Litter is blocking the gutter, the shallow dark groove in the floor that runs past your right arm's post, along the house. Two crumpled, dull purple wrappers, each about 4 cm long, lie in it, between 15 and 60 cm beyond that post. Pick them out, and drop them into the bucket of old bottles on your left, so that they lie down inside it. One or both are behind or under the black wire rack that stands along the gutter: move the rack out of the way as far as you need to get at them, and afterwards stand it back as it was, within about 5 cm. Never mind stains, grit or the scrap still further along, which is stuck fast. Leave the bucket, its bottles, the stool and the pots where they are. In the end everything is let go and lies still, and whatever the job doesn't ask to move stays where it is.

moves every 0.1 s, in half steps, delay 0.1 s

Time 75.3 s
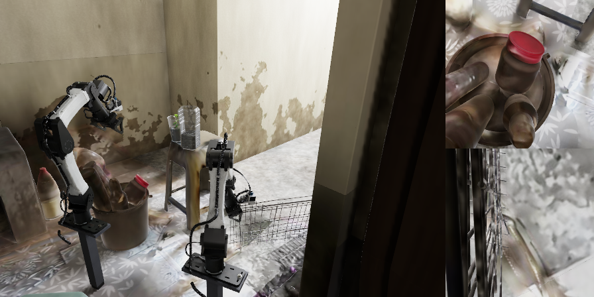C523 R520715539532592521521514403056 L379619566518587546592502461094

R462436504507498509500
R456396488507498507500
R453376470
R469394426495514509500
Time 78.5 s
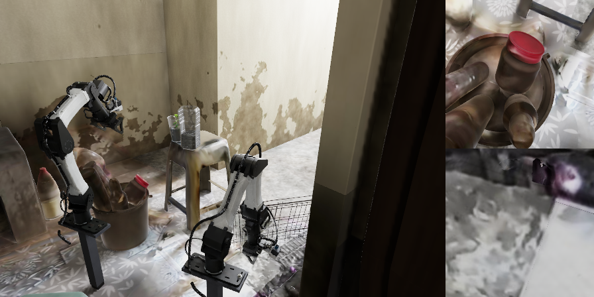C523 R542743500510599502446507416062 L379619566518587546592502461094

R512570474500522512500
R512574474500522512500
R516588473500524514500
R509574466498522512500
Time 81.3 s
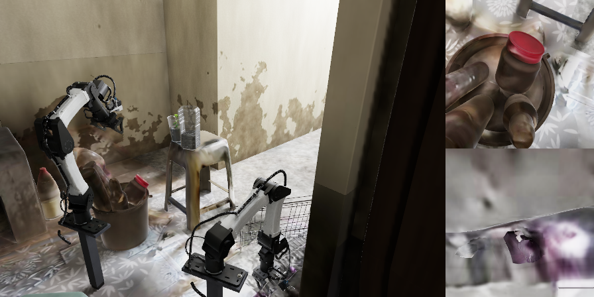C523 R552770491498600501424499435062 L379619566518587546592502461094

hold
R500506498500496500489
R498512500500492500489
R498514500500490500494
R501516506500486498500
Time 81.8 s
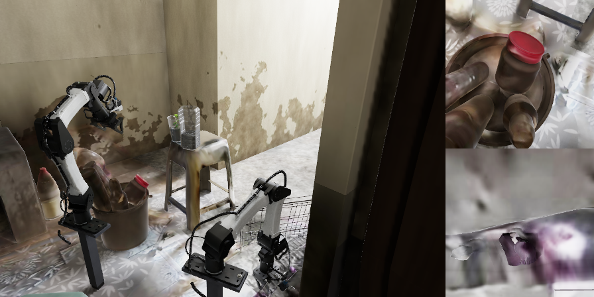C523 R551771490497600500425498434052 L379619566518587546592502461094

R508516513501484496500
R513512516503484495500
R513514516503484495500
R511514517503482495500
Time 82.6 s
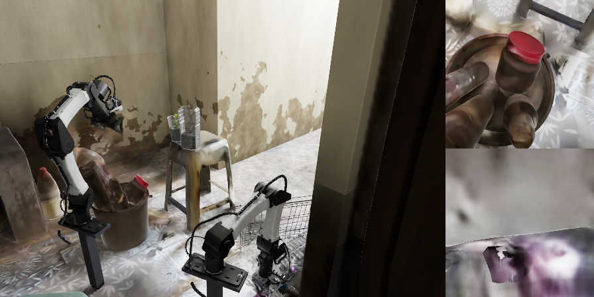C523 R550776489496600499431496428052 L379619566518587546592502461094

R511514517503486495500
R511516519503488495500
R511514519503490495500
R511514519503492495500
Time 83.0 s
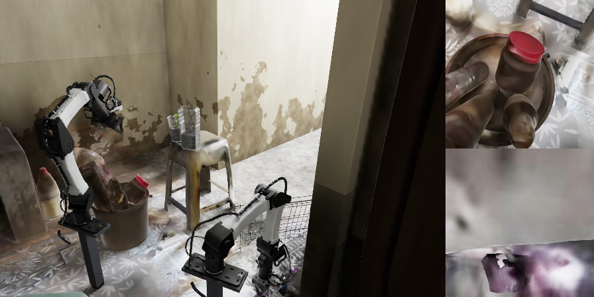C523 R550778489496600499434497425052 L379619566518587546592502461094

R509514517503492495500
R511514519503492495500
R509514517503492495500
R511516517503492495500
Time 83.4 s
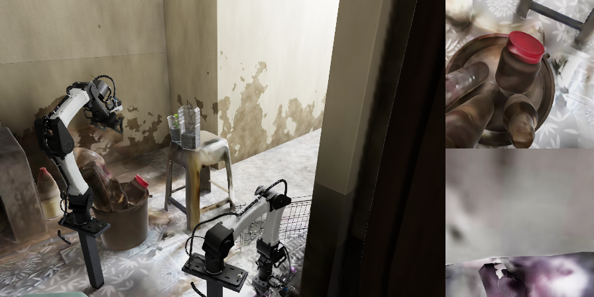C523 R550781489496600499434496425052 L379619566518587546592502461094

R509514517503492495500
R511516519503494495500
R511516519503494495500
R511514519505494495500
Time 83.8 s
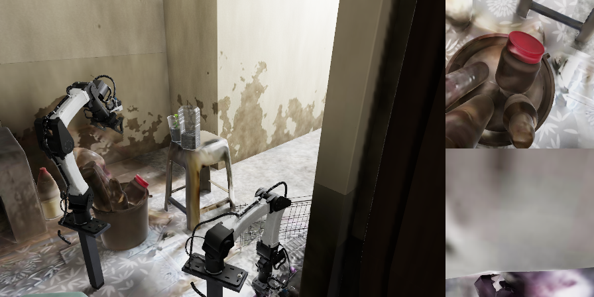C523 R550783489496600499434496425052 L379619566518587546592502461094

R509514517503494495500
R509514517503494495500
R509514517503494495500
R509512519503494495500
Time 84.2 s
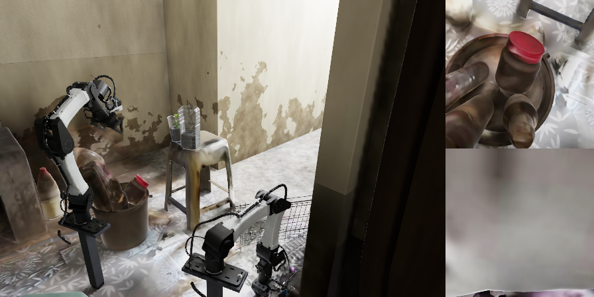C523 R550786489496600499434497425052 L379619566518587546592502461094

R509512517503494495500
R511512519503494495500
R509512517503494495500
R509512517503494495500
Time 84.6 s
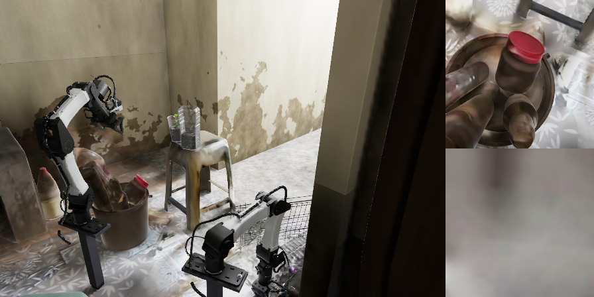C523 R550787489496600499434497425052 L379619566518587546592502461094

R500500500500500500500
hold
hold
hold
hold
R498502502
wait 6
R500502500500500500495
R500502500500500500495
R500502500500500500493
R500502500500500500493
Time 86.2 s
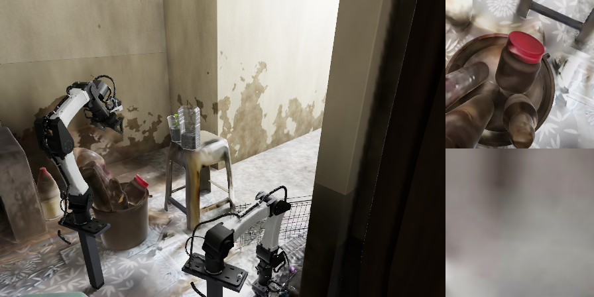C523 R550787489497600499434497425046 L379619566518587546592502461094

R500502498500500500493
hold
hold
R497502496
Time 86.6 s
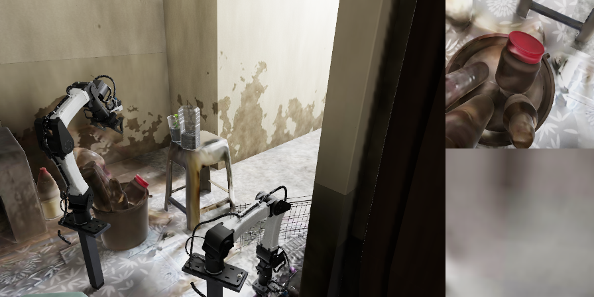C523 R550787490497600499434498425038 L379619566518587546592502461094

R497502496
R498502498
R498502498498500500495
R498502498498500500495
R495502497498500502493
R495502495498500502493
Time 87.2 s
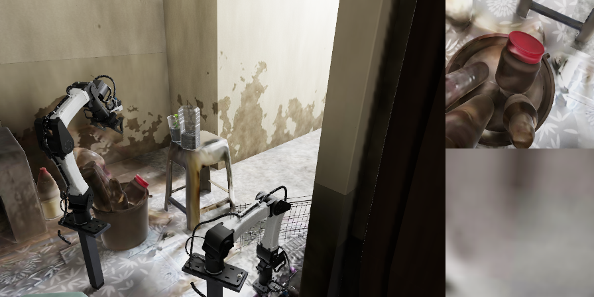C523 R551787490497600500434498425033 L379619566518587546592502461094

R493502493498500502493
R493502491498500502495
R491502491
R491502491
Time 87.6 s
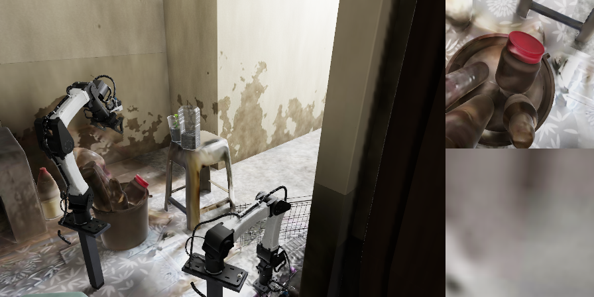C523 R551787491498600500434499425026 L379619566518587546592502461094

R493502491
R493502491496500503495
R493502491496500503506
R491502491
R491502491
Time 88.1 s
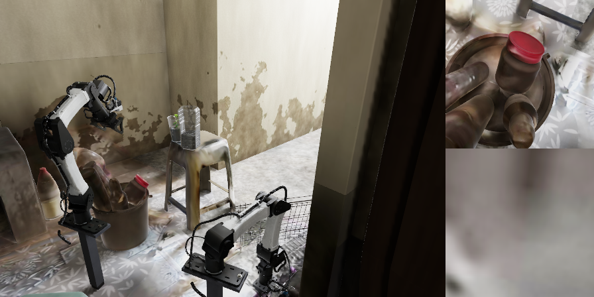C523 R551787491498600500434499425025 L379619566518587546592502461094

R493502491
R493502491
R493502491
R491502491
R493502491
R493502491
R493502491
R493502491
R493502491
R493478491
R493452491
R495418495500492498500
R507388509503486493500
R532356540512472484500
R545342556517460477500
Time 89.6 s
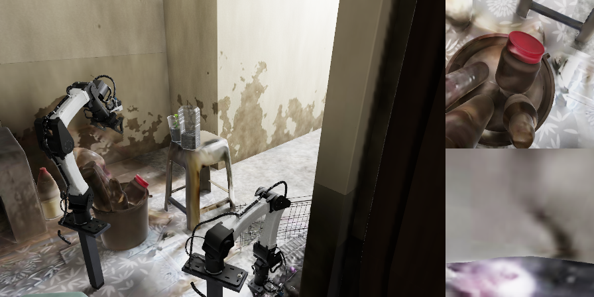C523 R544782483492600495435491425025 L379619566518587546592502461094

R533334558518450473500
R515334548516444473500
R502336544516442473500
R499336549516442471500
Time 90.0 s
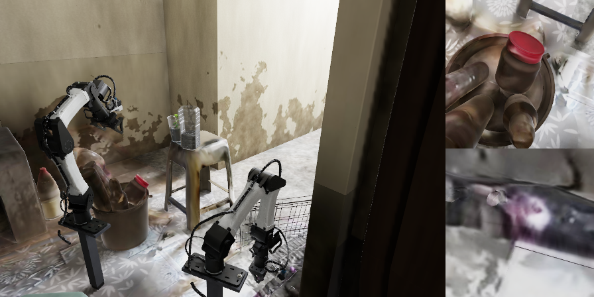C523 R543756488500600502453501412025 L379619566518587546592502461094

R491338550516444471500
R479340548514444474500
R465348539511444476500
R455352535509446476500
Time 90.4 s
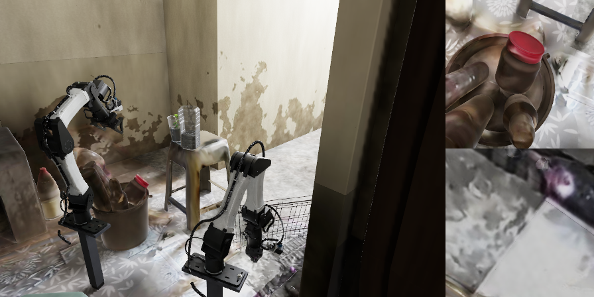C523 R538733495508599512480514403025 L379619566518587546592502461094

R444358532509446478500
R436362530509446478500
R429368529507448481500
R423372527507448481500
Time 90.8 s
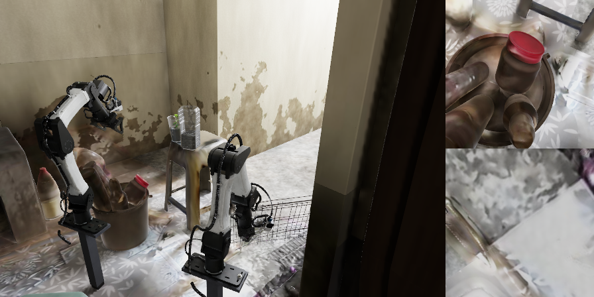C523 R529714501511597521505521402025 L379619566518587546592502461094

R417378528507450481500
R419374538513450480500
R416372551517452479500
R415374553519452481500
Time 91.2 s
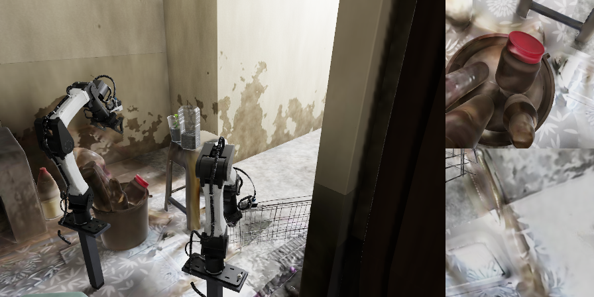C523 R511697505509596527537522410025 L379619566518587546592502461094

R409380556519454481500
R407384556522454483500
R417396553522460485500
R430406549522464487500
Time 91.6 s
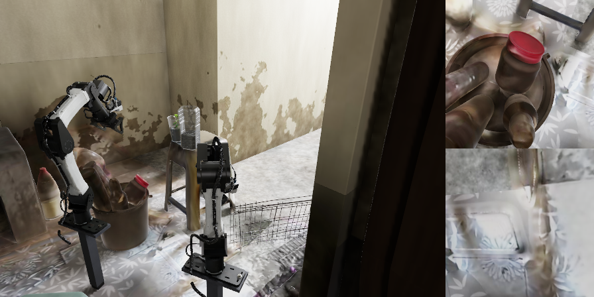C523 R493684512505594534561523424025 L379619566518587546592502461094

R438416545522468487500
R457432539519478489500
R453438541519476489500
R448438544519474489500
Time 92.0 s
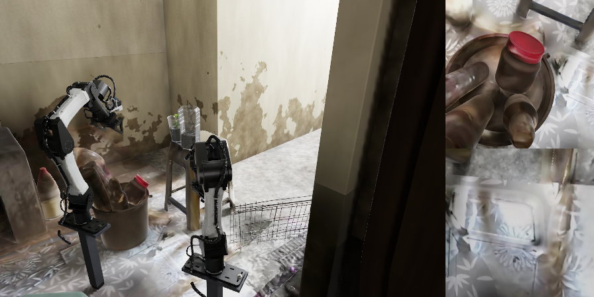C523 R482676516502592538573524436025 L379619566518587546592502461094

R433432552523470491500
R446436546523476493500
R444438549523476493500
R441440551523474493500
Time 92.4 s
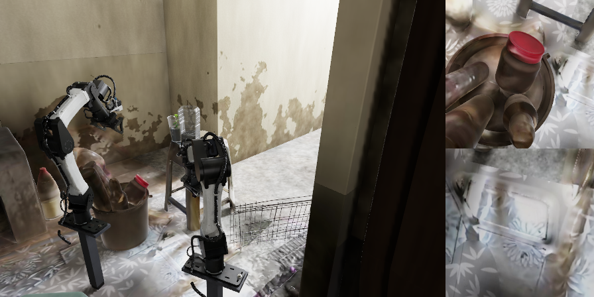C523 R473673520500592540581524447025 L379619566518587546592502461094

R426436557523470495500
R440438549524474497500
R440440549524474497500
R433442552524472497500
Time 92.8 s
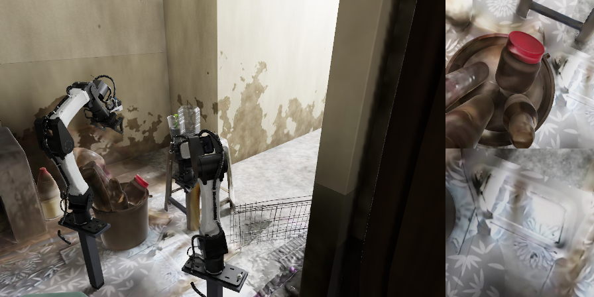C523 R463671525496591542588523459025 L379619566518587546592502461094

R416442559526468496500
R431444551524474498500
R433446550524472500500
R428444557527472502500
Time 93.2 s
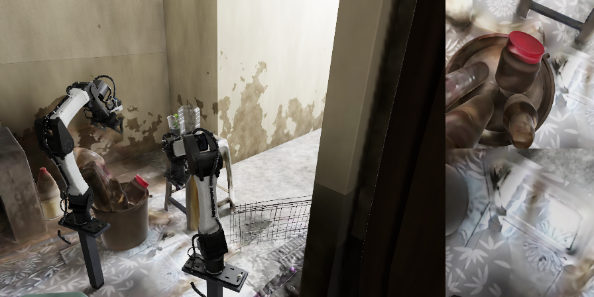C523 R453670530492590543594521472025 L379619566518587546592502461094

R411444566529466502500
R421446554527470504500
R417448557527470506500
R414448561527468508500
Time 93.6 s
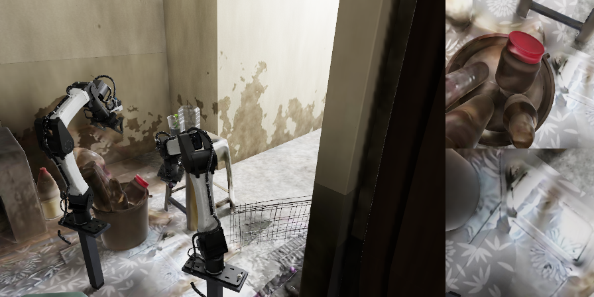C523 R444671534490589544597518485025 L379619566518587546592502461094

R397448570530464510500
R413448557528468510500
R411452555528468512500
R410454560528466512500
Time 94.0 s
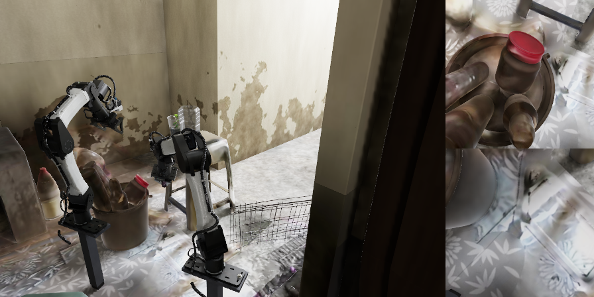C523 R435673539485589544598517499025 L379619566518587546592502461094

R395458570530462512500
R409456558528468512500
R411460555528466512500
R409462558528466514500
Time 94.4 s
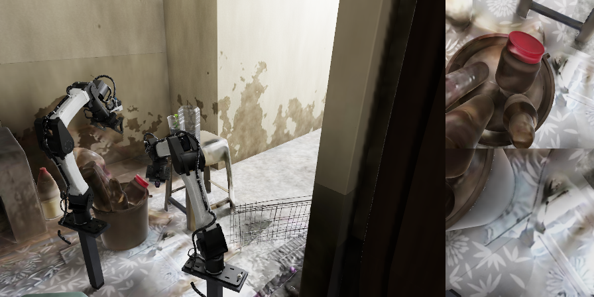C523 R426677545480588543598517512025 L379619566518587546592502461094

R399468567530462514500
R413462555528468514500
R414470551528466514500
R415472553528464514500
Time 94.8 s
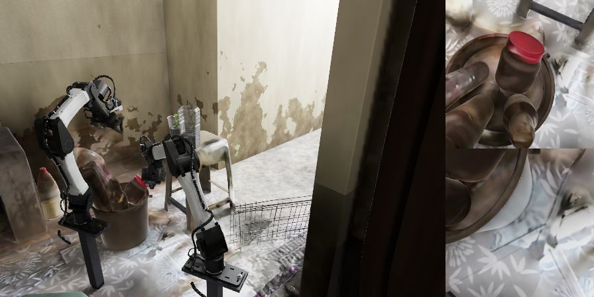C523 R417683550474587542595517525025 L379619566518587546592502461094

R404480563531460516500
R417472553527466516500
R422480548526466514500
R422482548527464516500
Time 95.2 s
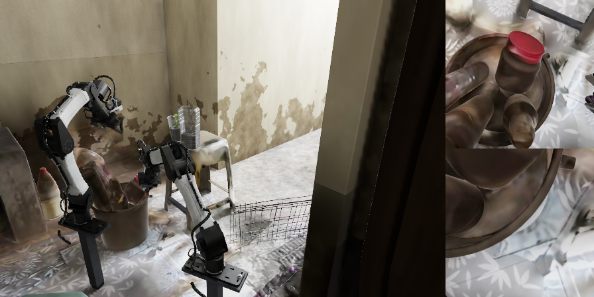C523 R409691555467586539590516540025 L379619566518587546592502461094

R415492555529460516500
R419508552527464516500
R428510549524470515500
R438498544524478515500
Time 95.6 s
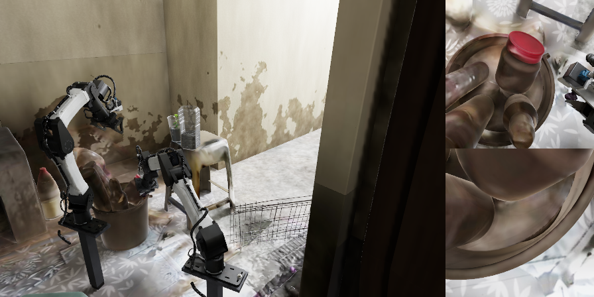C523 R403701559461585536584516553025 L379619566518587546592502461094

R440482545525484517500
R442468545525488519500
R442460545525490519500
R447460538523492517500
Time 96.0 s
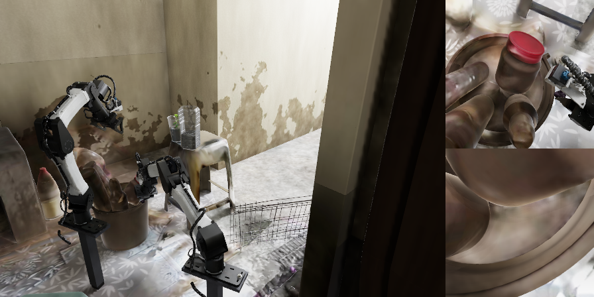C523 R400710561459585534581516557025 L379619566518587546592502461094

R450452534523492517500
R454452529520492515500
R454450529520492515500
R454452531520492515500
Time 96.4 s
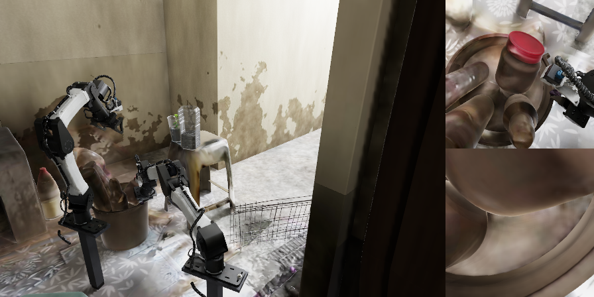C523 R398713563459584535581516557025 L379619566518587546592502461094

R456456529518492515500
R457460526518492514500
R459458522518494514500
R462454518516494512500
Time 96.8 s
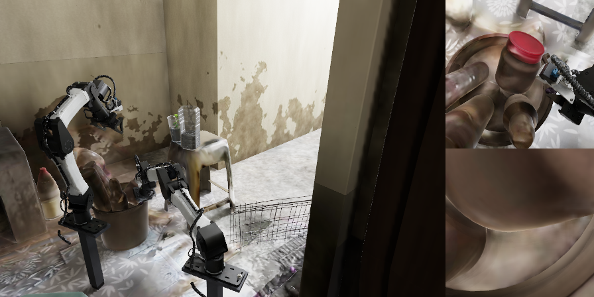C523 R397715565458583536580516557025 L379619566518587546592502461094

R464452517516494512500
R464452517516494512500
R464452517516494512500
R464452517516494512500
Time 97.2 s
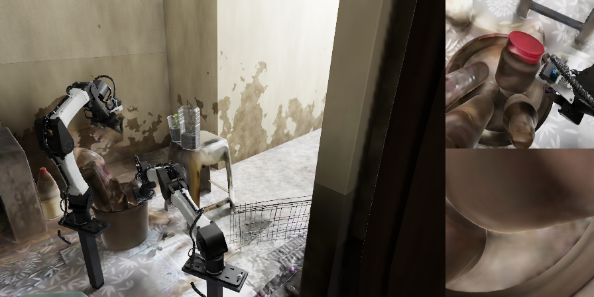C523 R396715565457583536580516558025 L379619566518587546592502461094

R468456515516494512500
R474464514514494510500
R486472512509496507500
R497480510505498503500
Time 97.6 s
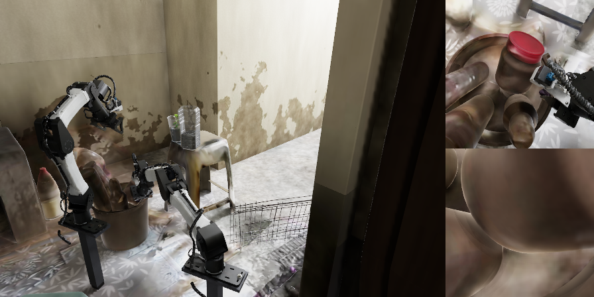C523 R392712566453579539578516561025 L379619566518587546592502461094

R501482510
R503486510
R505492507
R507498503
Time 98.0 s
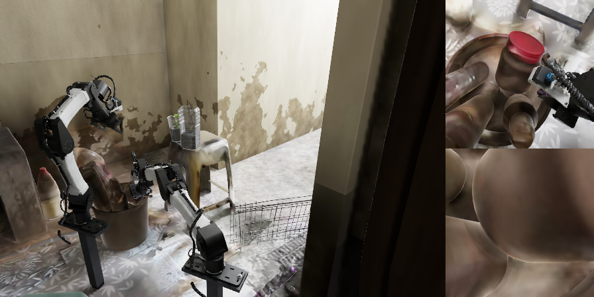C523 R391709567452578540577516562025 L379619566518587546592502461094

R504500499
R504502497
R504502497
R504502497
R504502497
R504502497
R504502497
R504502497
R504502497
R504502497
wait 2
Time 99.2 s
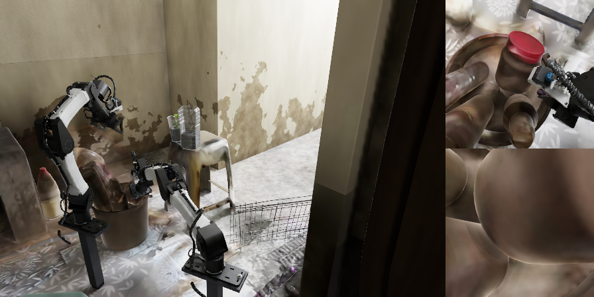C523 R391709566452578540577516562025 L379619566518587546592502461094

hold
hold
R500500500500502500517
R500500500500502500517
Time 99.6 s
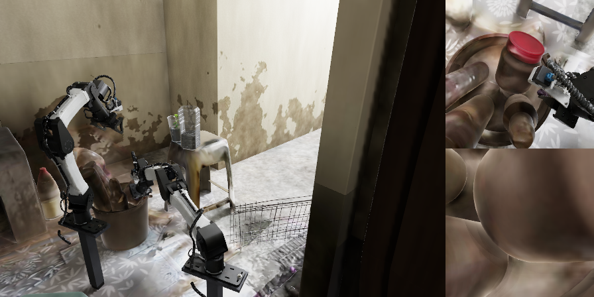C523 R391709566452578540577516562028 L379619566518587546592502461094

R500500500500502500511
hold
hold
hold
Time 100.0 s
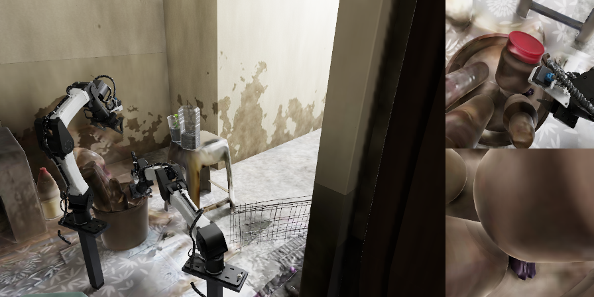C523 R391709566452578540577516562042 L379619566518587546592502461094

R522468483
R542434468
R558430465508502501500
R552414494524502511500
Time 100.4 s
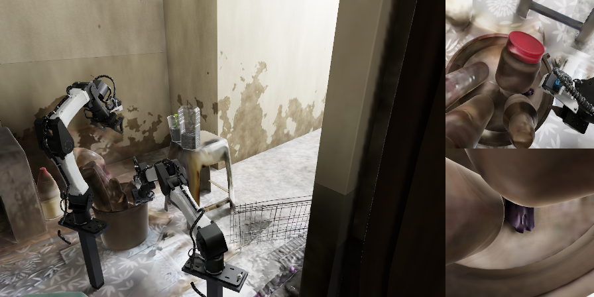C523 R398714557458585532578516560042 L379619566518587546592502461094

R548432509530500512500
R550470509529500506500
R553496502527500502500
R554502496526500500500
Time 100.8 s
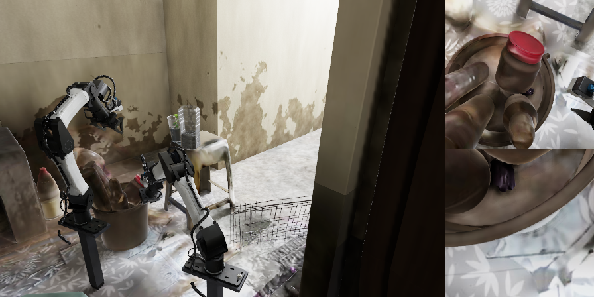C523 R409710552458583536579515559042 L379619566518587546592502461094

R536484509527498502500
R535472517531500502500
R537468519533500501500
R552478507530500498500
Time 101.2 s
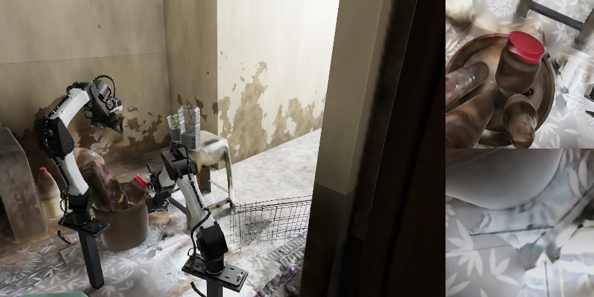C523 R418717546460584537579511560042 L379619566518587546592502461094

R540478514526500498500
R544484514526502498500
R548484511526502498500
R559490501524502497500
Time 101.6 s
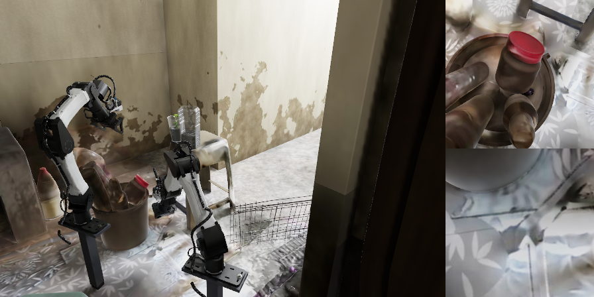C523 R428721541463584541580507559042 L379619566518587546592502461094

R544484512524502497500
R544484514524502497500
R548486509525500494500
R559492501523500493500
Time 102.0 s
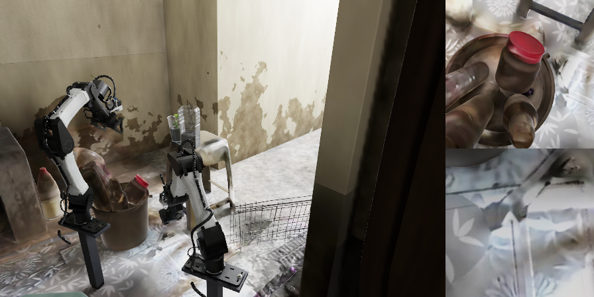C523 R437726536467584543581503558042 L379619566518587546592502461094

R548488509521502495500
R548488513521502495500
R550488513521502495500
R563496503521502491500
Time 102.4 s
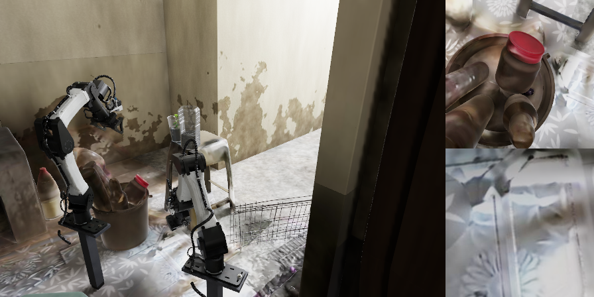C523 R447730531471585544582498557042 L379619566518587546592502461094

R552492509519500493500
R552492511519500493500
R554494510519500491500
R567504500517500489500
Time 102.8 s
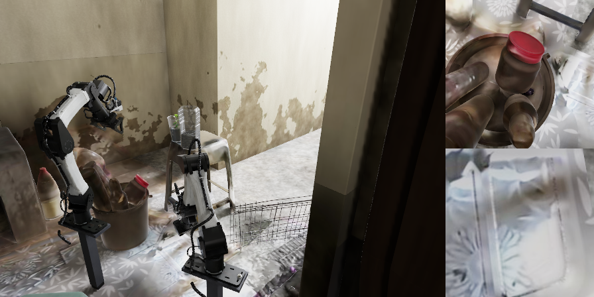C523 R457733527475585546583494556042 L379619566518587546592502461094

R553502502515500490500
R555506504515500490507
R561512499515500490507
R575522489510500486500
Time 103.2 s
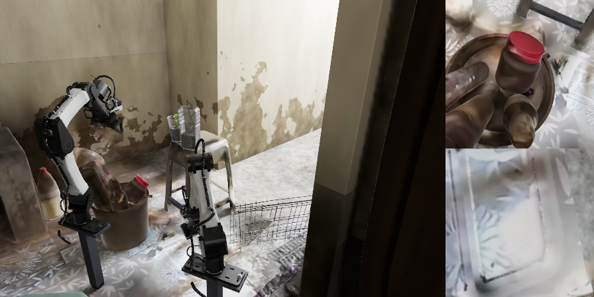C523 R466734525479585549583490554047 L379619566518587546592502461094

R563524491506500489500
R563530487504500487500
R564530484504498487500
R575536477502500486500
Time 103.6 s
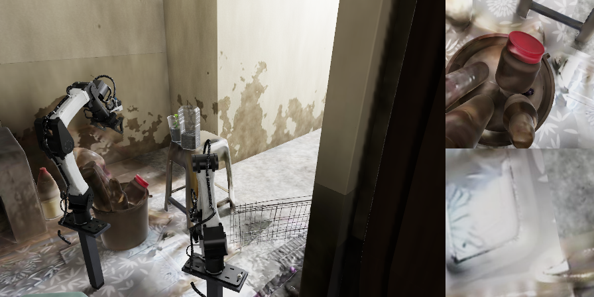C523 R477737522484585550585485551048 L379619566518587546592502461094

R564532481502498488500
R560530483502496488505
R562528485502496488505
R572532479500496488500
